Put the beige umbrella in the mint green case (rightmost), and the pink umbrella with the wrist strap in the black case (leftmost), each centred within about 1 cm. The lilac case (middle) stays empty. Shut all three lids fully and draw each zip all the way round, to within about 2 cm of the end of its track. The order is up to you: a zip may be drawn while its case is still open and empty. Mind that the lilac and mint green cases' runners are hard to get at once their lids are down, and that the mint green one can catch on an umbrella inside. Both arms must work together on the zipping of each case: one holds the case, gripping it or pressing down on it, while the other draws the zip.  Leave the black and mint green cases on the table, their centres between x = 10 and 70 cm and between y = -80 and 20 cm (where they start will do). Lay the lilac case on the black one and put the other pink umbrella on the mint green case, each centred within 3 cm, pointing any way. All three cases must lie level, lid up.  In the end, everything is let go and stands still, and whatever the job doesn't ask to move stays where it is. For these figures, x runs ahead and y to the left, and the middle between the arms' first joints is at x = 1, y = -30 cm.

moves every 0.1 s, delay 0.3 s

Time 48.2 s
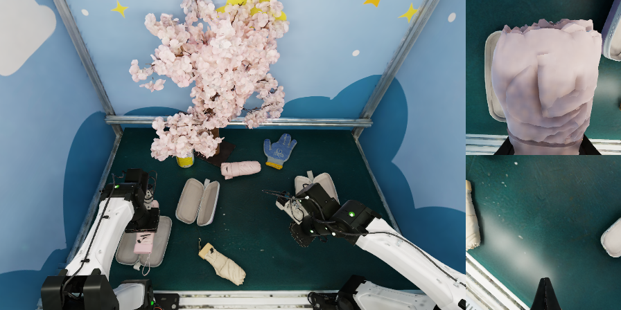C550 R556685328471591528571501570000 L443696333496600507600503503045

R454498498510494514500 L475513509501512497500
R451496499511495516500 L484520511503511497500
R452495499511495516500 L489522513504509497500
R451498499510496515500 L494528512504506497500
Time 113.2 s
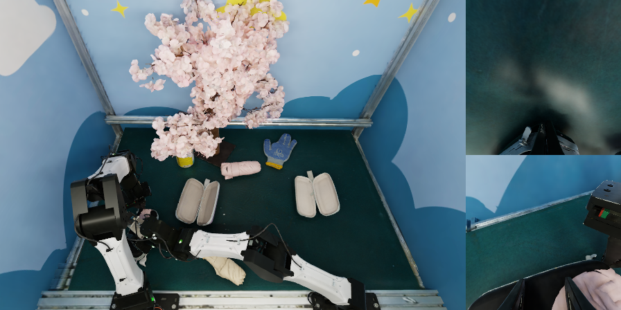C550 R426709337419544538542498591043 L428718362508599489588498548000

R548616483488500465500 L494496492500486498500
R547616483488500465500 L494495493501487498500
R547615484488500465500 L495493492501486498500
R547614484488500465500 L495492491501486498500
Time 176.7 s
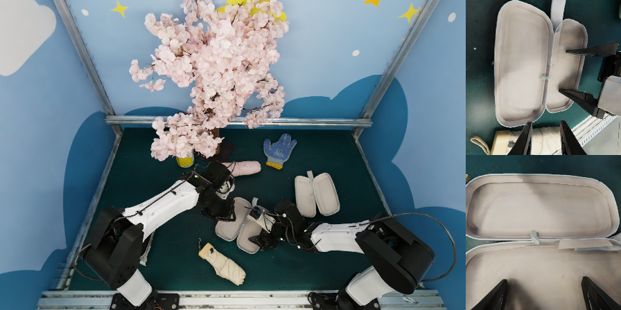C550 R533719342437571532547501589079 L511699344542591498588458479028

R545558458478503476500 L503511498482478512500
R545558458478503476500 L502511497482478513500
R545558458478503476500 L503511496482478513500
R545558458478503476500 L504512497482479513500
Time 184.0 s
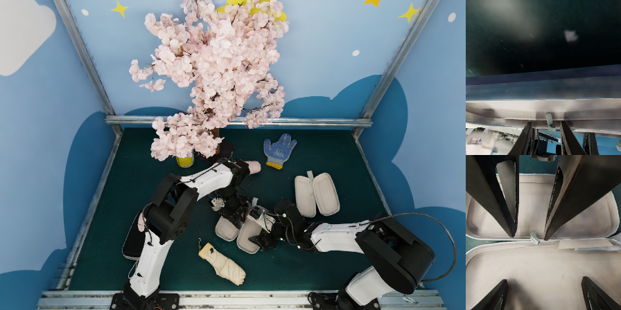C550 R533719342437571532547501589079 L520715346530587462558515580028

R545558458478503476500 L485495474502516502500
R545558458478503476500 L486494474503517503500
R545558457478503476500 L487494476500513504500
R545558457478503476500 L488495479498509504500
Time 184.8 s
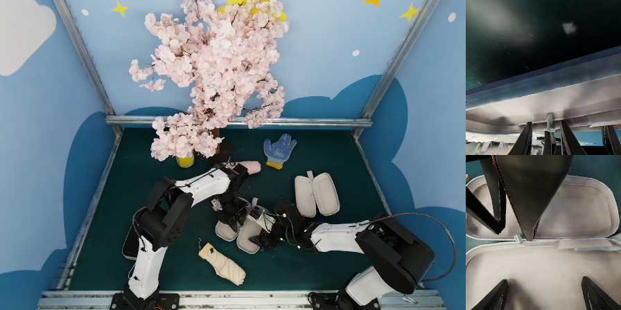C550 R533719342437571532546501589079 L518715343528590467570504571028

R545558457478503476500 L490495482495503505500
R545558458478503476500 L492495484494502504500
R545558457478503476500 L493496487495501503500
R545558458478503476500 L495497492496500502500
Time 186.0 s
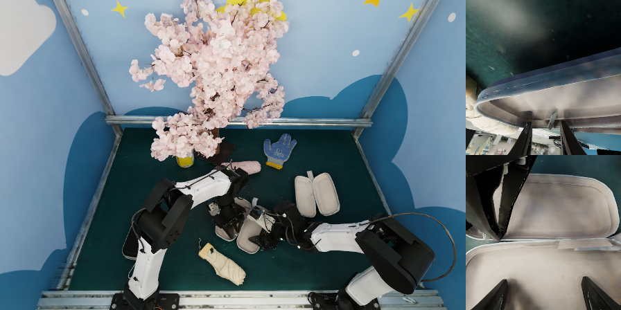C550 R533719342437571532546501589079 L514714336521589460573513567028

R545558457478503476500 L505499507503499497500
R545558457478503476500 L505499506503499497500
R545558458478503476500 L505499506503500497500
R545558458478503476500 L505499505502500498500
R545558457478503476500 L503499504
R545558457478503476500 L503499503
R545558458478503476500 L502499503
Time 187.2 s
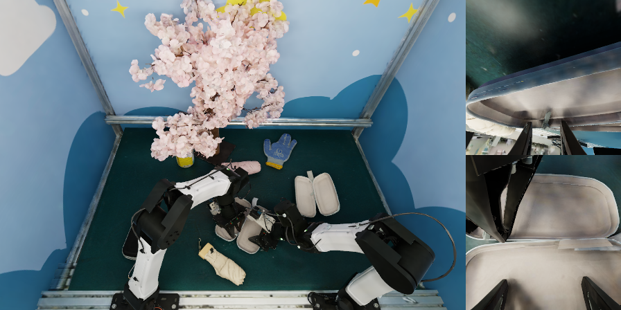C550 R533719342437571532546501589079 L516714337523590462573509567028

R545558458478503476500 L487500493511519500500
R545558457478503476500 L486501494512521500500
R545558457478503476500 L486502494512523500500
R545558457478503476500 L485502494513524502500
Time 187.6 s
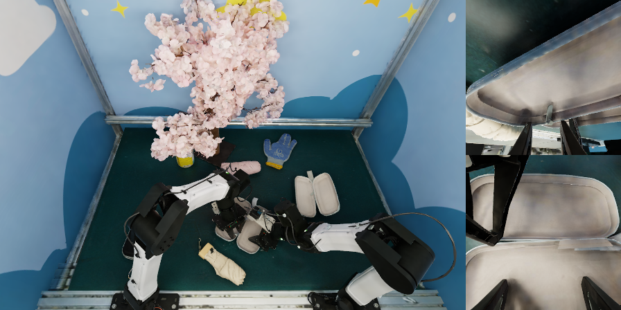C550 R533719342437571532546501589079 L515713335522592468581501558028

R545558458478503476500 L484503494513524503500
R545558457478503476500 L483503495514525504500
R545558457478503476500 L482503497514525505500
R545558457478503476500 L481503499514526506500
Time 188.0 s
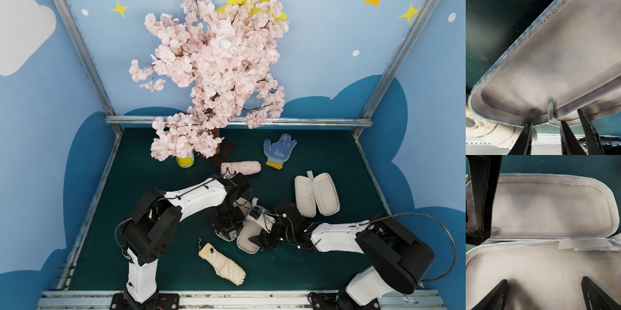C550 R533719342437571532546501589079 L514713334520595475591491540028

R545558458478503476500 L481503501514526507500
R545558458478503476500 L482502504513526508500
R545558458478503476500 L482501505512527509500
R545558457478503476500 L483502506512526512500
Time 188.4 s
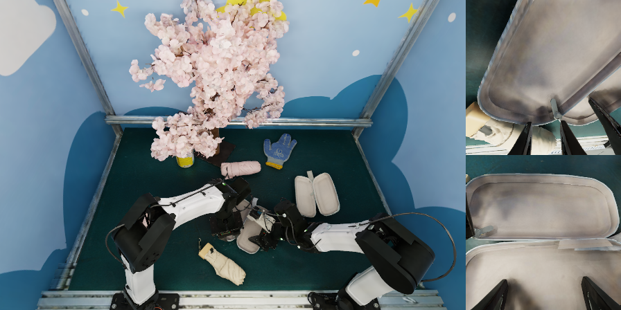C550 R533719342437571532546501589079 L511712332514598484598488514028

R545558457478503476500 L483501506512526515500
R545558457478503476500 L483500505511525518500
R545558458478503476500 L481499507511524520500
R545558458478503476500 L481499509510523521500
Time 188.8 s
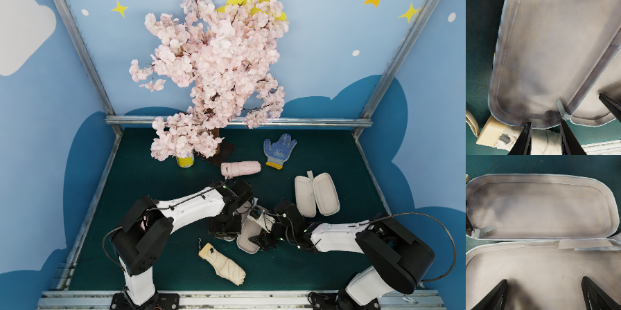C550 R533719342437571532546501589079 L509713333507599491599492493028

R545558457478503476500 L481500509509523522500
R545558458478503476500 L480502509507524520500
R545558457478503476500 L480502509505526517500
R545558458478503476500 L479502510502527513500
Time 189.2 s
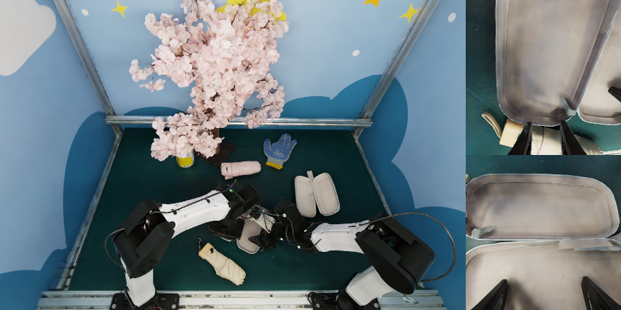C550 R533719342437571532546501589079 L507711334495600502595506471028

R545558457478503476500 L479502509500528510500
R545558457478503476500 L480502509499529508500
R545558457478503476500 L479502511499529506500
R545558457478503476500 L483499514501528503500
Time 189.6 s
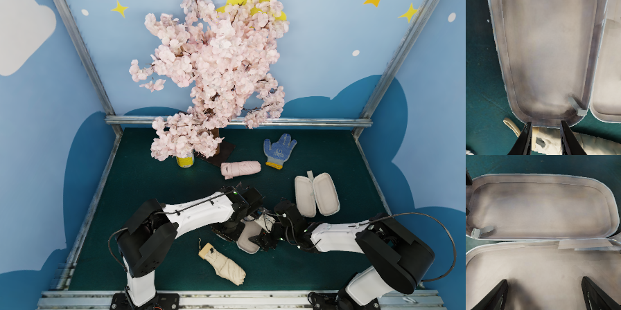C550 R533719342437571532546501589079 L505711336486599508585516450028

R545558457478503476500 L486498515502528500500
R545558458478503476500 L489498515502526498500
R545558457478503476500 L492499515502525497500
R545558457478503476500 L495500511502518498500
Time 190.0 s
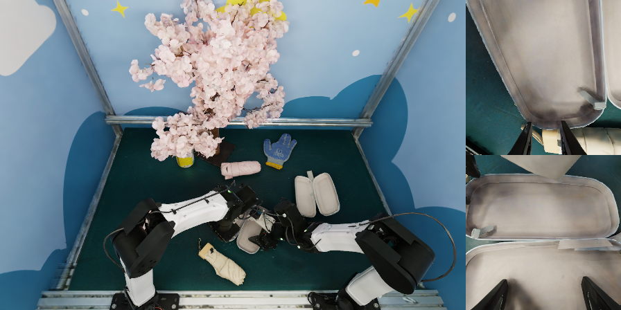C550 R533719342437571532546501589079 L501712337487599509569516429028

R545558457478503476500 L497501510502517498500
R545558458478503475500 L498502509502516498500
R545558457478503476500 L497501509501513498500
R545558457478503476500 L498500510502514497500
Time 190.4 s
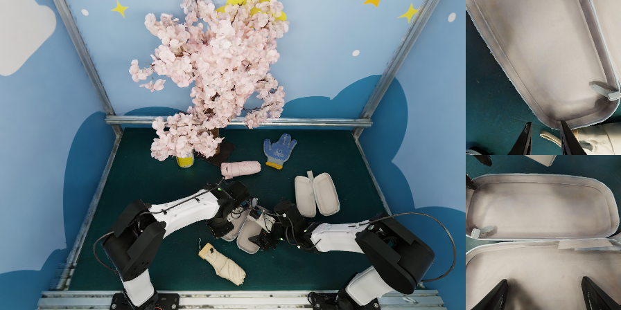C550 R533719342437571532546501589079 L499711341492599513554515417028

R545558457478503476500 L500500510502515497500
R545558457478503476500 L499501508502512497500
R545558457478503476500 L499501505501509499500
R545558458478503476500 L497501503501505500500
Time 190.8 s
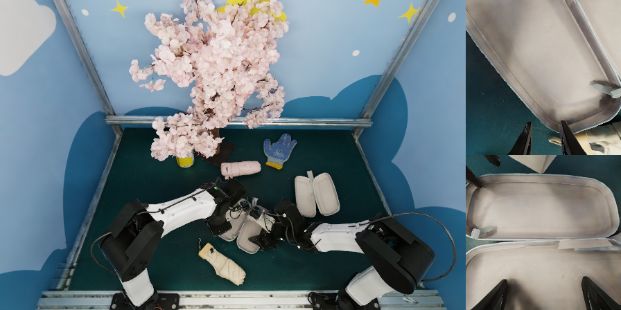C550 R533719342437571532546501589079 L499712343497599514543514411028

R545558457478503476500 L497500502501503500500
R545558457478503476500 L496500502
R545558458478503476500 L496500501
R545558458478503475500 L496500501
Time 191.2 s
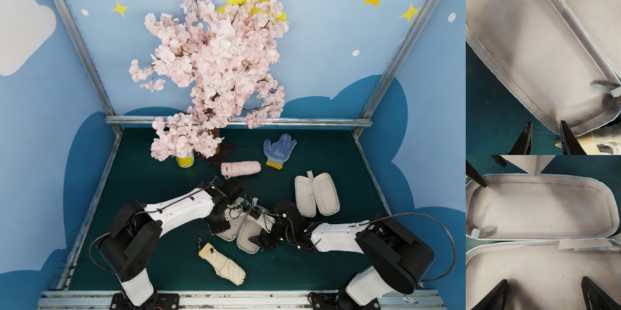C550 R533719342437571532546501589079 L500712344501599515536514408028

R545558457478503476500 L498500501
R545558458478503476500
R545558457478503476500
R545558457478503476500
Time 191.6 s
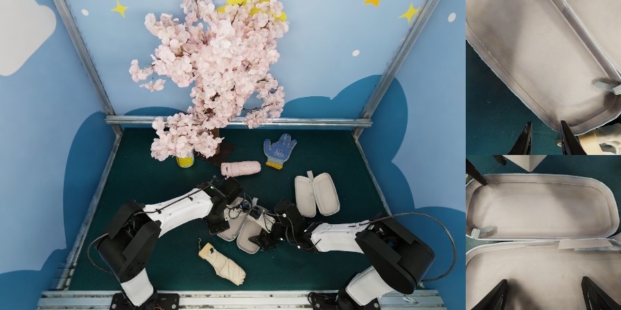C550 R533719342437571532546501589079 L499712345501599516535514407028

R545558457478503476500 L500492500499496501500
R545558458478503476500 L500483499497492500500
R545558457478503476500 L503481498495485500500
R545558457478503476500 L506483497494479500500
R545558457478503476500 L507491492492475500500
R545558457478503476500 L507500488489473501500
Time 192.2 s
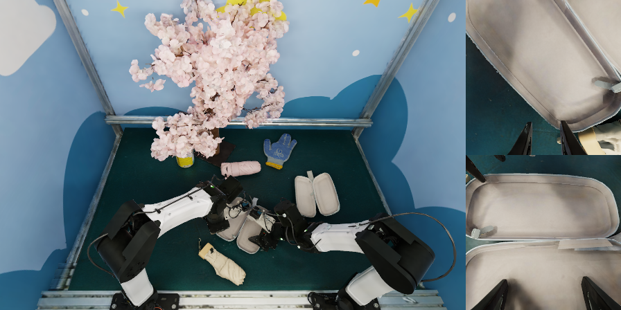C550 R533719342437571532546501589079 L499710345501599515537514408028

R545558457478503476500 L506506486487472502500
R545558457478503476500 L507507486487472502500
R545558457478503475500 L509505486488472501500
R545558457478503475500 L509504486489472501500
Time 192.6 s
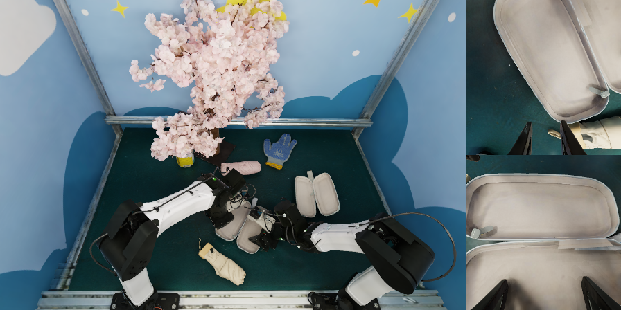C550 R533719342437571532546501589079 L501705346500599512557510418028

R545558458478503476500 L509504487489472501500
R545558458478503476500 L509505487488472501500
R545558457478503476500 L510505487488472502500
R545558457478503476500 L510505486488472502500
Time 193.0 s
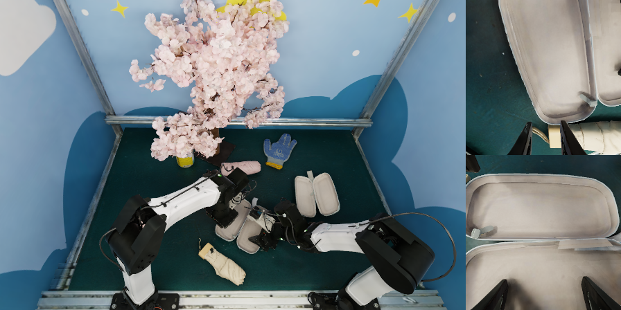C550 R533719342437571532546501589079 L503706344500600502578502438028

R545558457478503475500 L511505485488472502500
R545558457478503476500 L512505484488473502500
R545558457478503476500 L513505484488473502500
R545558458478503476500 L513505484487472502500
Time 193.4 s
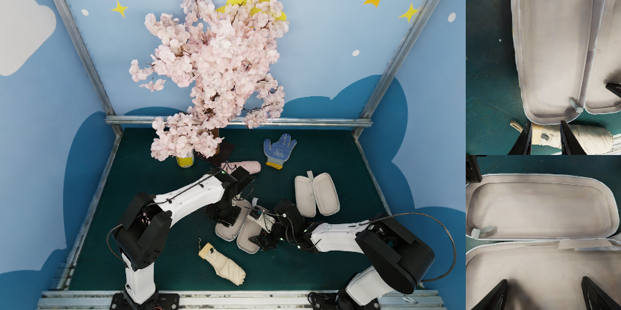C550 R533719342437571532546501589079 L505706342501600495590497457028

R545558457478503476500 L512506484487472502500
R545558457478503476500 L512506485487472502500
R545558457478503476500 L510506486487472502500
R545558457478503475500 L510506487487472503500
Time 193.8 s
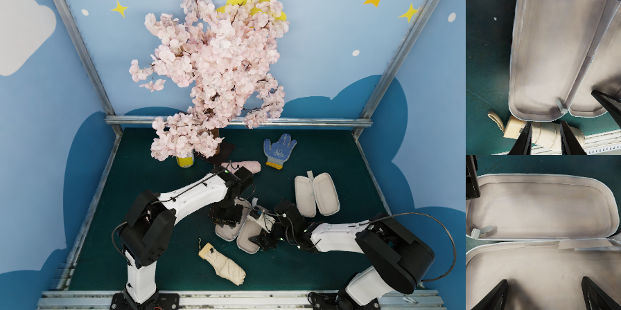C550 R533719342437571532546501589079 L509706340505599488598493482028

R545558457478503476500 L509506488488472503500
R545558458478503476500 L508507489488472503500
R545558458478503475500 L507508491488472502500
R545558458478503476500 L506509491487472502500
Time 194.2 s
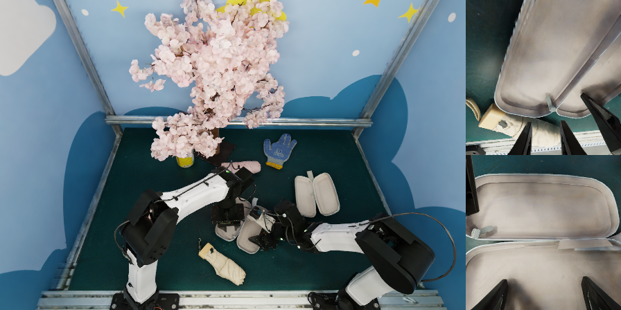C550 R533719342437571532546501589079 L511707337510598481599491508028

R545558457478503476500 L503513492489478502500
R545558457478503476500 L500515494491484503500
R545558457478503476500 L500516495493489503500
R545558458478503476500 L500514496494493503500
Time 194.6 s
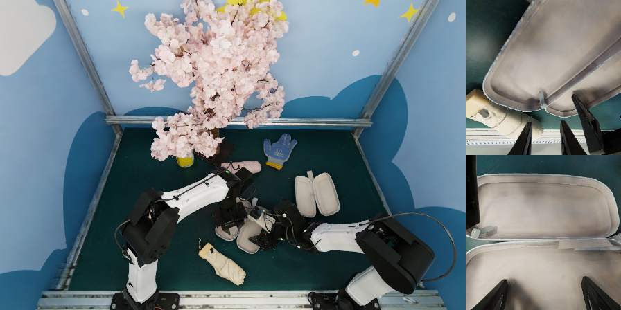C550 R533719342437571532546501589079 L514707336516596477594492532028

R545558457478503476500 L499512496495495503500
R545558458478503476500 L498511495495497503500
R545558457478503476500 L497511495495497504500
R545558457478503476500 L497510495495498504500
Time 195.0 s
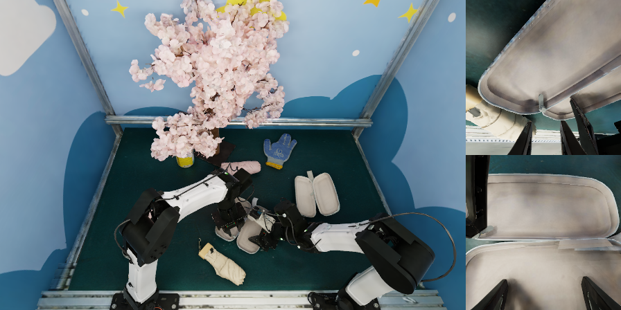C550 R533719342437571532546501589079 L514708336519595476591492541028

R545558457478503475500 L497510495495498504500
R545558457478503476500 L497508495495498503500
R545558457478503476500 L498504496497499502500
R545558458478503476500 L498501497
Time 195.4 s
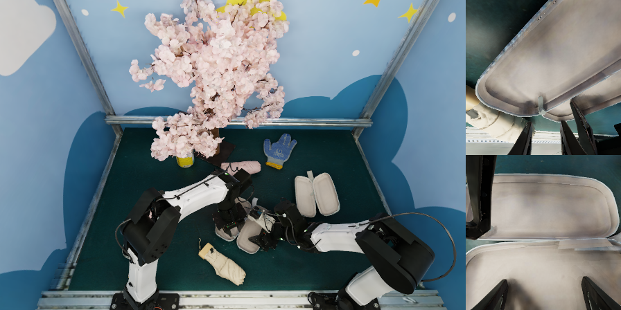C550 R533719342437571532546501589079 L514710336519595475590493543028

R545558457478503476500 L498500497
R545558457478503475500 L498500498
R545558457478503476500 L499500498
R545558458478503476500
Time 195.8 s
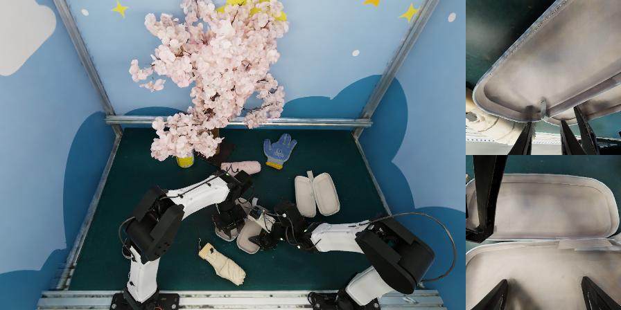C550 R533719342437571532546501589079 L514711335518595473590496544028

R545558457478503476500
R545558457478503476500
R545558457478503476500 L500503500
R545558457478503475500 L500506500
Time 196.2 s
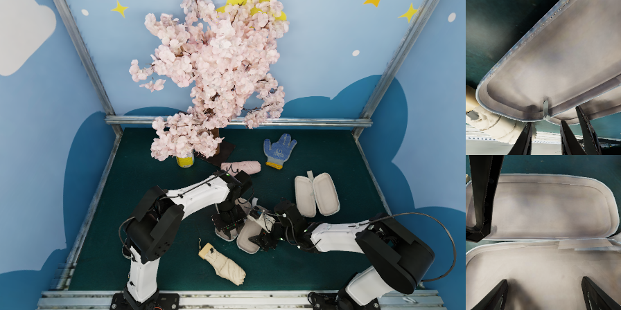C550 R533719342437571532546501589079 L514711335517595472590497544028

R545558457478503475500 L500509500
R545558458478503476500 L501509501
R545558458478503476500 L503507503
R545558457478503476500 L502504503
R545558457478503475500 L500503502
R545558457478503476500 L500502502
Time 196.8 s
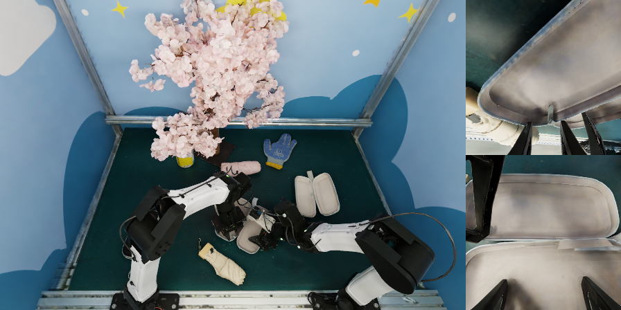C550 R533719342437571532546501589079 L513713334516594471590498544028

R545558458478503476500 L500502502
R545558457478503476500 L500502502
R545558458478503475500 L500502502
R545558457478503476500 L500502502
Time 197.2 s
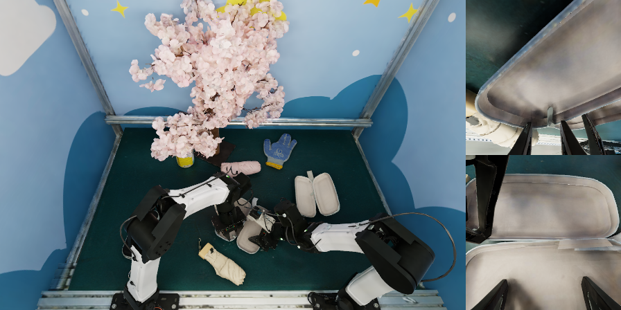C550 R533719342437571532546501589079 L513713334517594471590498544028

R545558458478503476500 L500501502
R545558457478503476500 L500501502
R545558457478503475500 L500501502
R545558457478503475500 L499501502
R545558457478503475500 L499501503
R545558458478503475500 L495501501505506499500
R545558458478503475500 L491500499508512499500
R545558458478503476500 L489500498511517499500
R545558458478503476500 L488500497513520501500
R545558457478503476500 L486501497514522503500
R545558457478503476500 L485501499515524505500
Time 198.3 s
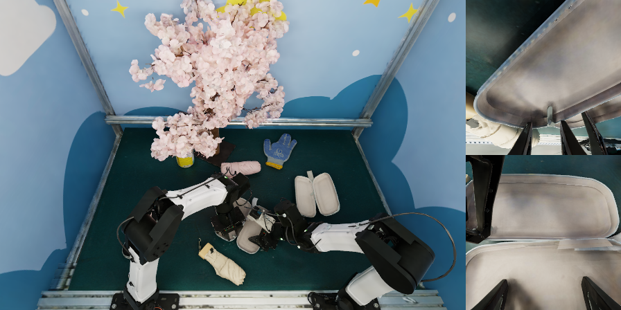C550 R533719342437571532546501589079 L513713334519594473591493541028

R545558457478503475500 L484501500515525506500
R545558457478503475500 L483501501514525507500
R545558457478503476500 L482501502513525509500
R545558458478503475500 L481501503512525510500
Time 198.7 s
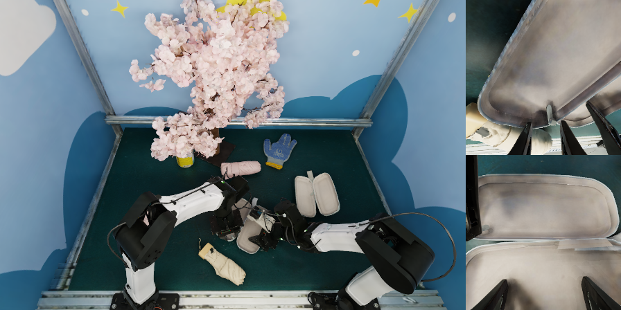C550 R533719342437571532546501589079 L511713333518596481596487523028

R545558458478503475500 L481501505512525513500
R545558458478503476500 L480500506513525516500
R545558458478503476500 L479500507513525519500
R545558457478503475500 L478500508514524522500
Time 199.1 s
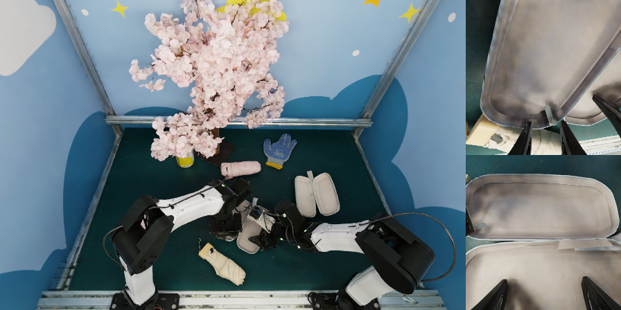C550 R533719342437571532546501589079 L510713333513598487599487500028

R545558457478503476500 L478499509513524523500
R545558457478503476500 L480499510512524523500
R545558457478503476500 L482497513510524520500
R545558457478503475500 L483495514509525517500
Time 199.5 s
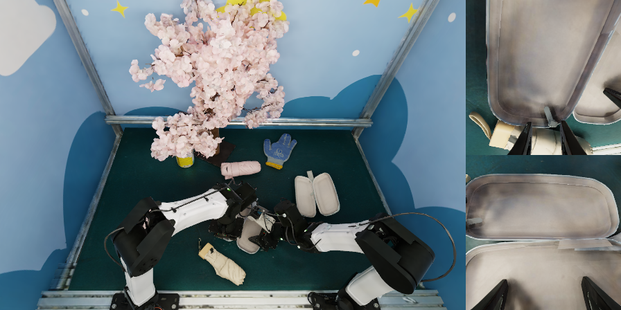C550 R533719342437571532546501589079 L508712333500600496597499477028

R545558457478503475500 L485496512507518513500
R545558457478503476500 L488496511506512510500
R545558458478503475500 L490497509505508508500
R545558458478503475500 L492497508504505507500
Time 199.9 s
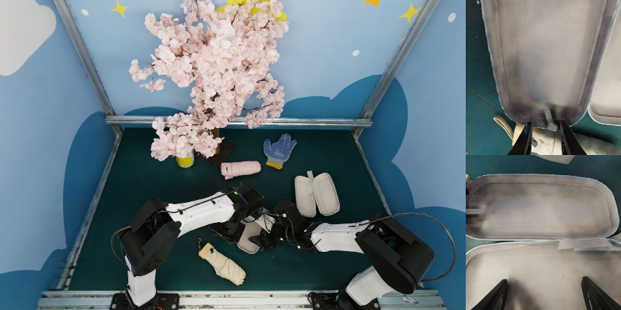C550 R533719342437571532546501589079 L505713334486599504589514457028

R545558457478503475500 L493497507504504506500
R545558457478503475500 L494497507504503506500
R545558457478503475500 L495498506503503504500
R545558458478503475500 L498498505503502503500
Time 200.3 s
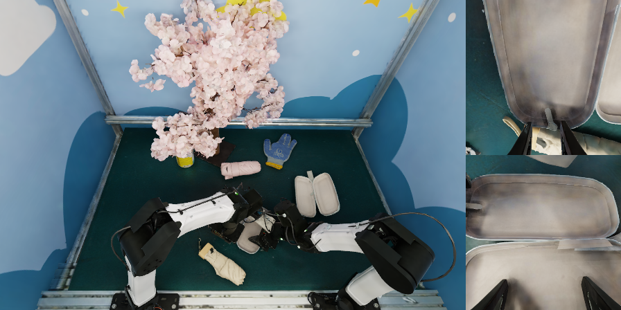C550 R533719342437571532546501589079 L504712335483598506586517452028

R545558458478503475500 L500498504
R545558458478503475500 L501499502
R545558458478503475500 L503499501
R545558458478503475500 L503499501
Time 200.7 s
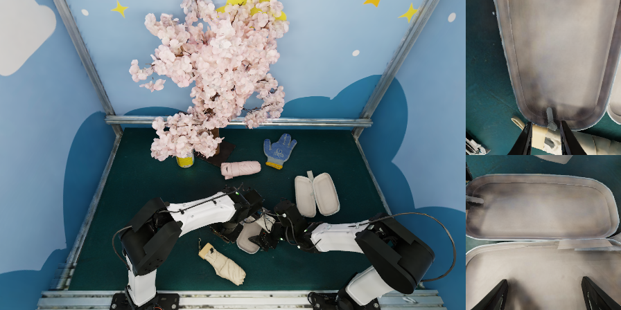C550 R533719342437571532546501589079 L502712336479597509584523450028

R545558458478503475500 L504499500
R545558458478503476500 L504500500
R545558458478503475500 L504500500
R545558457478503475500 L504500500
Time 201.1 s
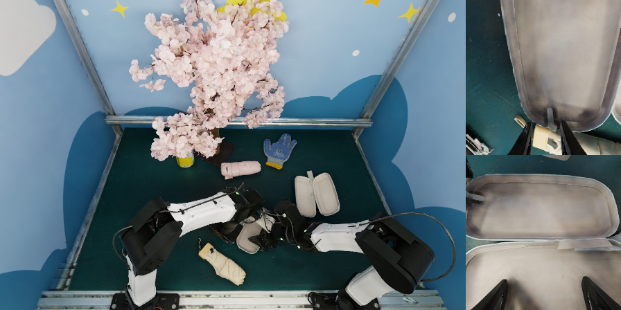C550 R533719342437571532546501589079 L501712336477597510583525450028

R545558457478503476500 L504500500
R545558457478503475500 L503500500
R545558457478503475500 L503500500
R545558457478503475500 L502499499
R545558458478503475500 L502499499
R545558458478503475500
R545558458478503475500
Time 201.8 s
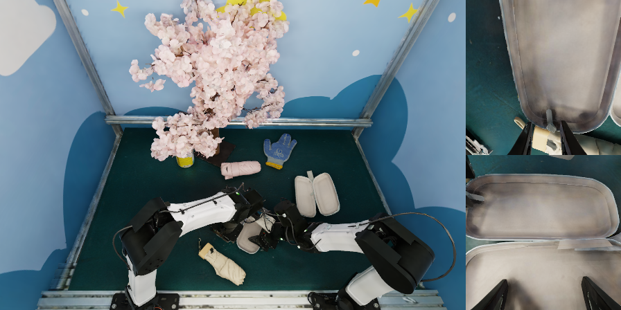C550 R533719342437571532546501589079 L502712337478597511583524450028

R545558458478503476500
R545558458478503475500
R545558457478503475500
R545558457478503476500
R545558458478503475500 L497500501499507500500
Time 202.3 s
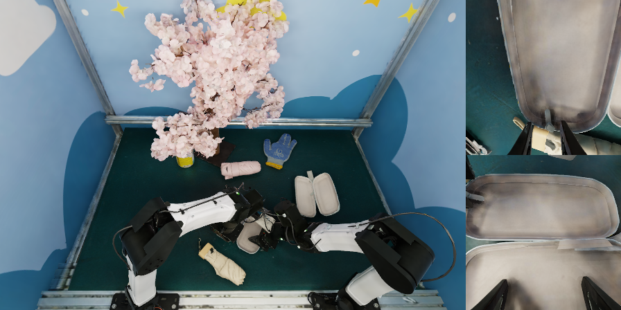C550 R533719342437571532546501589079 L502712337479597510584523450028

R545558457478503475500 L495500502498513500500
R545558457478503476500 L493500504497519499500
R545558458478503475500 L489499505497522499500
R545558458478503475500 L488498507497523499500
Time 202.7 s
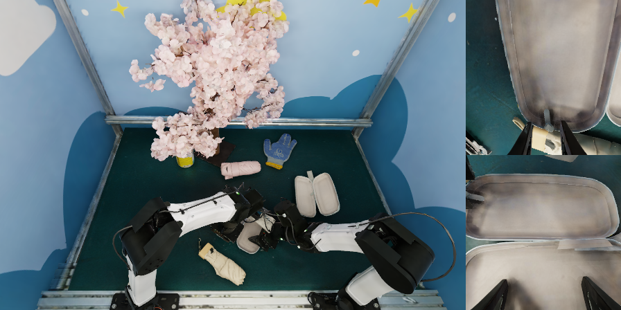C550 R533719342437571532546501589079 L503712337479597510582523448028

R545558457478503475500 L489498508498525498500
R545558457478503475500 L491498510499524497500
R545558457478503475500 L491499510500523496500
R545558458478503475500 L493499511501522495500
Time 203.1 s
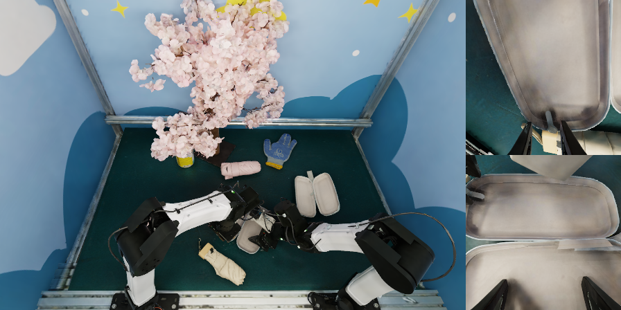C550 R533719342437571532546501589079 L501712338483598510571520433028

R545558458478503475500 L495499512502521494500
R546558458478503475500 L496499510502515496500
R545558458478503475500 L498499510503514496500
R545558457478503475500 L499499510503515496500
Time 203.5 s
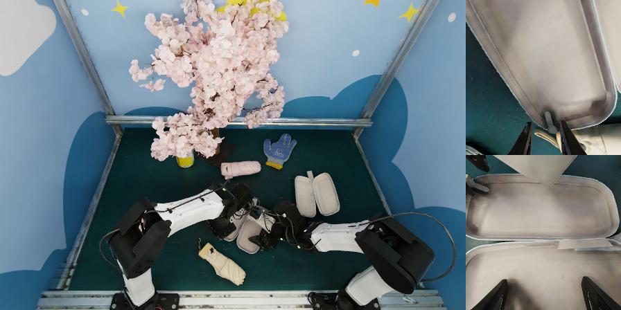C550 R533719342437571532546501589079 L500712340489599511557515419028

R545558457478503475500 L499499511503515495500
R545558458478503475500 L499499512503516494500
R545558458478503475500 L499499509503512495500
R545558458478503475500 L499499507503508497500
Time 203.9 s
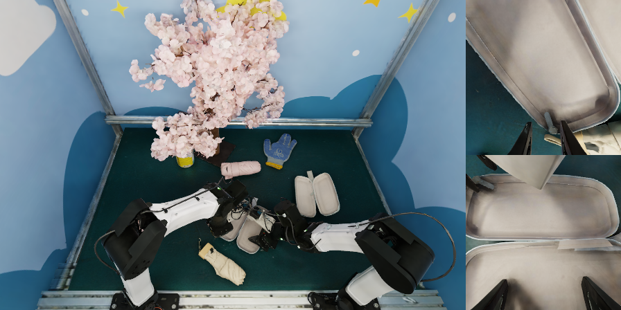C550 R532719342437571532546501589079 L499712342494599512545514412028

R545558458478503475500 L499499504503504498500
R545558458478503475500 L498499504503502498500
R545558457478503475500 L498499504503501499500
R545558457478503476500 L497498503
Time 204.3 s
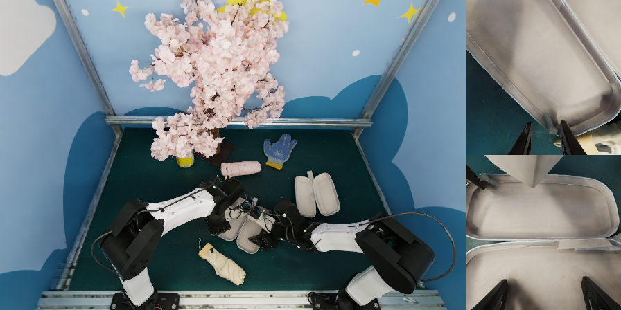C550 R532719342437571532546501589079 L500712344499599513536513408028

R545558458478503475500 L498498503
R545558458478503475500 L498499502
R545558457478503475500 L499499502
R545558457478503475500
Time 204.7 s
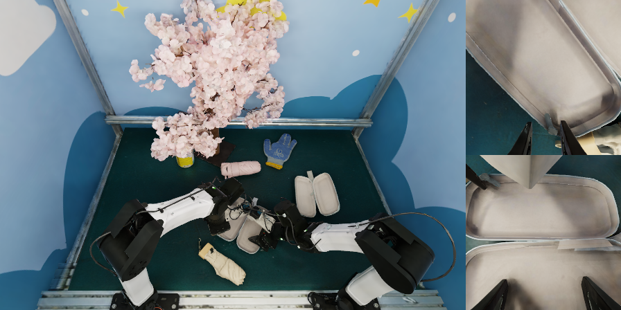C550 R532719342437571532546501589079 L500712344500599515535514407028

R545558458478503475500
R546558458478503475500
R545558458478503475500 L499497501
R545558457478503475500 L499495501
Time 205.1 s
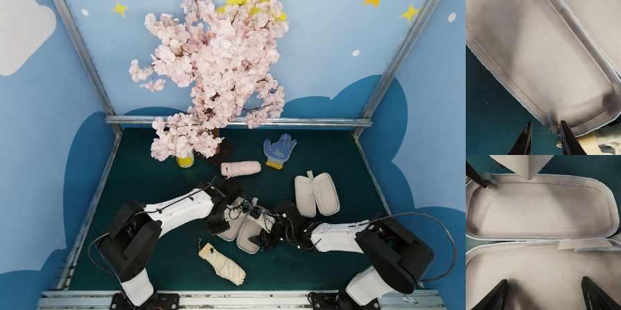C550 R532719342437571532546501589079 L499712344501599515535514407028

R545558457478503475500 L500486501
R545558457478503475500 L500477501
R545558458478503475500 L501471501
R545558458478503475500 L501471499
R546558458478503475500 L502480495495495496500
R545558458478503475500 L503488492492490492500
R545558457478503475500 L506493491489485488500
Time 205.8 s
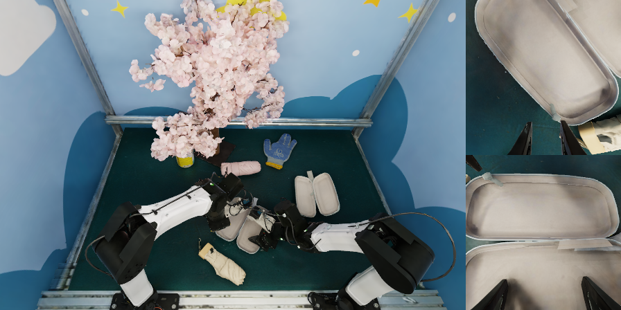C550 R532719342437571532546501589079 L500706346502598518535516408028

R545558457478503475500 L511493490488482485500
R545558458478503475500 L514492489488481484500
R546558458478503475500 L516492489488481483500
R545558458478503475500 L517492490488481482500
